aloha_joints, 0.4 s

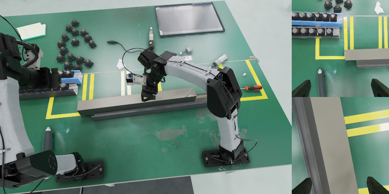R joints 40 120 100 -56 -17 -39, 320 12 102, 0 38 -93, 99 -14 -6, 83. L joints 14 77 99 -84 6 12, 273 369 313, 47 1 -88, 1 -100 -1, 92. Camera -125 35 837, 50 -3 -87, -9 -100 -2
[0.238, 1.350, 1.726, -1.474, 0.100, 0.205, 1.00, 0.699, 2.088, 1.753, -0.986, -0.294, -0.678, 0.90]

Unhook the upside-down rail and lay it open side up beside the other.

[0.238, 1.350, 1.726, -1.474, 0.100, 0.205, 1.00, 0.708, 2.150, 1.809, -0.987, -0.353, -0.803, 0.90]
